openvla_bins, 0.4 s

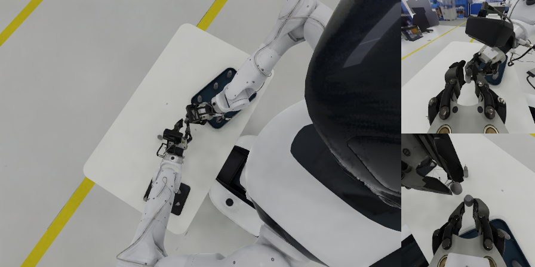R -50 -62 876, -78 35 52, -31 -94 17, 19. L -64 -47 805, 26 -93 25, 97 25 -4, 14. Camera 972, 0 -18 -98

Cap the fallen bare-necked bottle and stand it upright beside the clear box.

128 128 128 128 128 128 0 130 118 133 130 126 129 0
